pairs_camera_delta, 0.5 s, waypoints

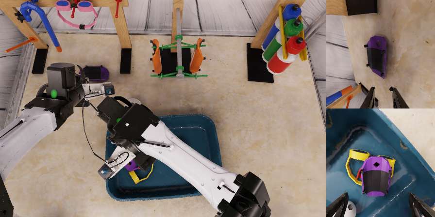R -86 128 649, -16 44 89, -73 -65 19, 93. L -269 -84 754, -1 -37 93, 2 93 37, 28. Camera 754, 0 -34 -94

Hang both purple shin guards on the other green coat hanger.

R: position x=+11 y=+7 z=+33 rotation rx=-1.3 ry=+2.3 rz=+1.1 grip=+1 | L: position x=+1 y=-10 z=+28 rotation rx=+0.0 ry=-0.3 rz=+0.6 grip=+1
